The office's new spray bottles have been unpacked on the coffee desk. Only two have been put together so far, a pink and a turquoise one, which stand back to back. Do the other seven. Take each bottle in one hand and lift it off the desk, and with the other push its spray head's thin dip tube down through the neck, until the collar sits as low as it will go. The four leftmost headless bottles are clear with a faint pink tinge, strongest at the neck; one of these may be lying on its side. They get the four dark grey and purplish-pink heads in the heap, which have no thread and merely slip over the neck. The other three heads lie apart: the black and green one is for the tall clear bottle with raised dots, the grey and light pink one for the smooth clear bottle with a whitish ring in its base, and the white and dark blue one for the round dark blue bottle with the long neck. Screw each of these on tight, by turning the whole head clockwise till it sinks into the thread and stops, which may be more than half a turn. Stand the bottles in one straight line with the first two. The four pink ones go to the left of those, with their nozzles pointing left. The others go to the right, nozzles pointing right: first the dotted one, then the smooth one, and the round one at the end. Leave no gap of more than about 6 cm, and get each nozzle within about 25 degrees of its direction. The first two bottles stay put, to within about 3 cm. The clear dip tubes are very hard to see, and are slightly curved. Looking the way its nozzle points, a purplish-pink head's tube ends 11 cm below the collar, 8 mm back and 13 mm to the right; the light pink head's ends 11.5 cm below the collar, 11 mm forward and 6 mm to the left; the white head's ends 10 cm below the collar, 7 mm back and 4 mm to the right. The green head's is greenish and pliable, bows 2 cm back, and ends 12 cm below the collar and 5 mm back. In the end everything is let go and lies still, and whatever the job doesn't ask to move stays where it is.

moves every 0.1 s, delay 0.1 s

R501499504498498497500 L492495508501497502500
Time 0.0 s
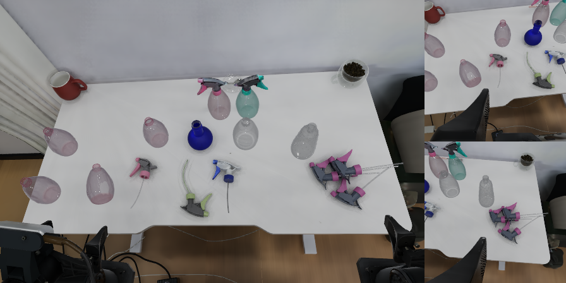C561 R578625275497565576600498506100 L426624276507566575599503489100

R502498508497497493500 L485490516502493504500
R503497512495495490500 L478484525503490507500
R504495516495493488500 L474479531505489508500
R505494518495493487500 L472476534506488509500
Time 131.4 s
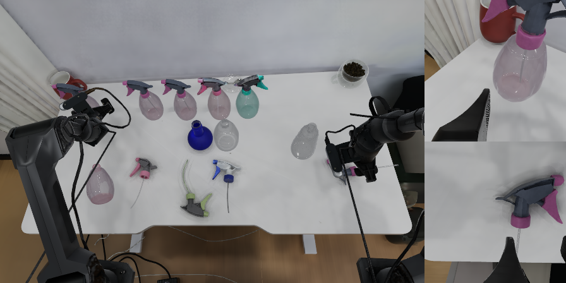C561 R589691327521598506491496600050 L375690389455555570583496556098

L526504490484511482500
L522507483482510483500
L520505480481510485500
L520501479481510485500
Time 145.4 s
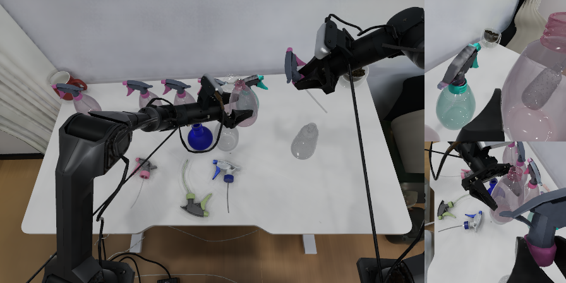C561 R541633360427567512526511596029 L511661365590530531539472412076

R470481517498505516490 L536502488501508491490
R477486513498504512490 L528500491501505493490
R476488515499505512490 L527502490501505493490
R476489516499505512490 L526504491501505493490
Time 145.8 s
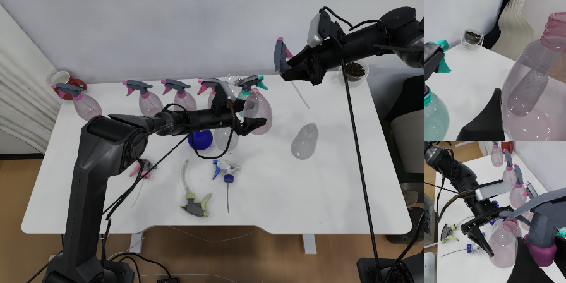C561 R533629364419557514528516595029 L521665359595523522529469409076

R475490517499505513490 L526505491501505492490
R477490516499505512490 L524504492500505493490
R485493513500504508490 L517499497501502495490
R487497511500504506490 L512499501501501496490
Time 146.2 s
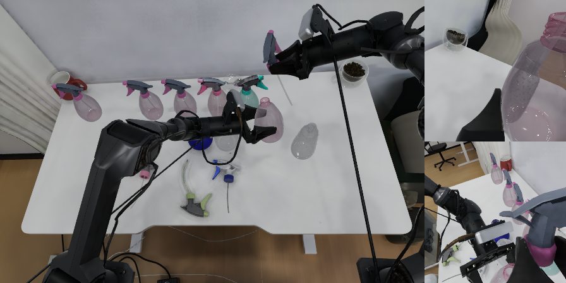C561 R526626367413546517530521593029 L529670355597517514519466408076

R488500510500503505490 L510500502501500496490
R487502510500503505490 L509501503501500497490
R489503509500502504490 L508501503
R490503508500502504490 L507499503501500497490
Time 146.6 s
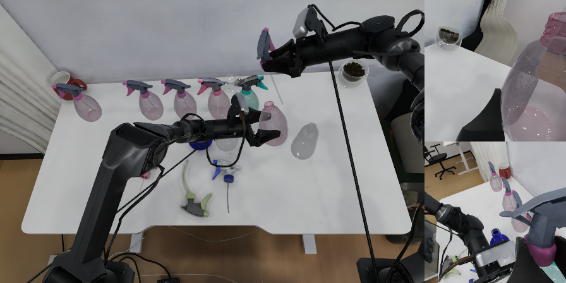C561 R523626369411542519531523592029 L532672354598515512516465408076

R491502508501502503490 L507498503501500497490
R491501508501502503490 L507498503
R491502507501502503490 L507499502501500498490
R494501506501502503490 L505497503
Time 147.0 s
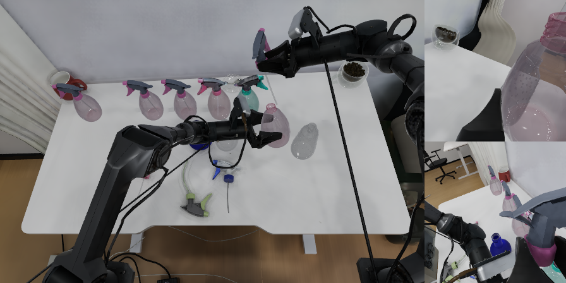C561 R520627370410539520531524592029 L533675353599513510514464408076

R496501506 L504495503
R498501505 L502493503
R499502504 L502492503
R499503503 L502492503
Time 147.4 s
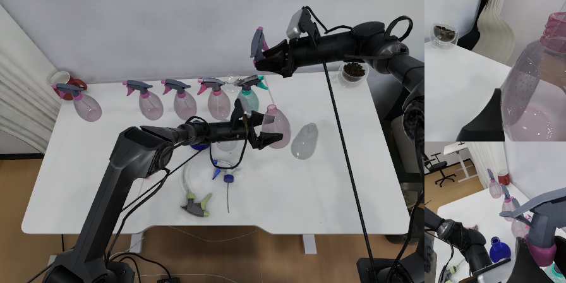C561 R519627371410538521532524592029 L534676353599513509513464408076

R499502503 L502492504
R499502503 L502493503
R499501502 L502493503
L501494504
L500495504
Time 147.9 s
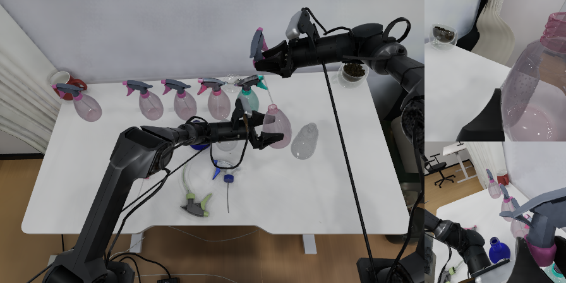C561 R519628372410537522532525591029 L535675353599512510513464408076

L500498503
L499499502
hold
hold
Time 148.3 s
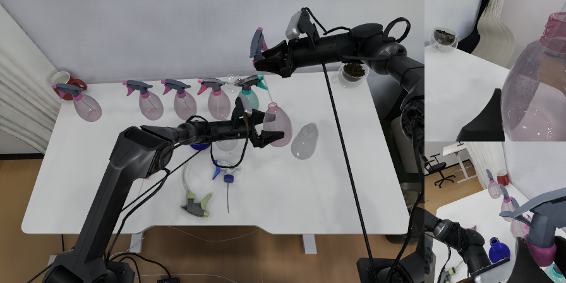C561 R519628372410537522532524591029 L535674354599511510514465407076

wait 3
R500500500501499500490
R499501501502499500490
R499502501
R499502501
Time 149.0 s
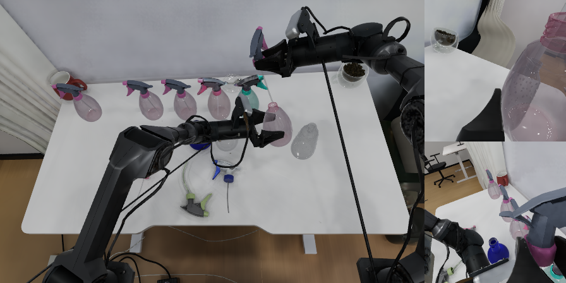C561 R519628372410537522532523592029 L535674354599512510514465407076

R500502500
R501503499
R501505498
R502507497
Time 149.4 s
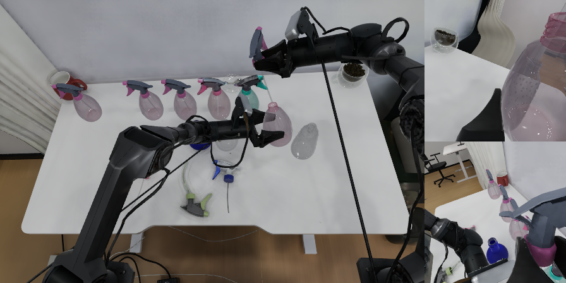C561 R518628373410537522532522592029 L535674354599512510514465407076

R503510496
R504512496
R505512495
R505512495
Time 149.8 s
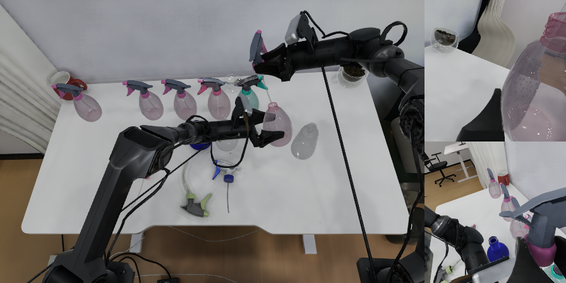C561 R518630371409537522531522593029 L535674354599512510514465407076

R506511495
R506508497
R507507498
R508507498
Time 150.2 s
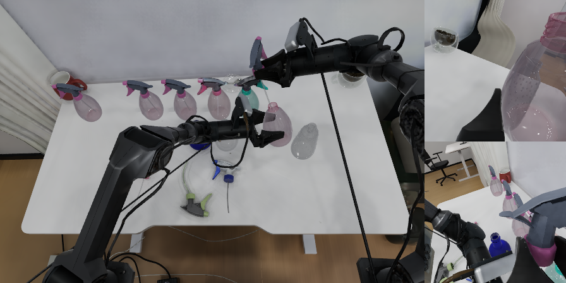C561 R518633370409537521530522593029 L535674354599512510514465407076

R507506498
R506504499
R505502500
R505501500
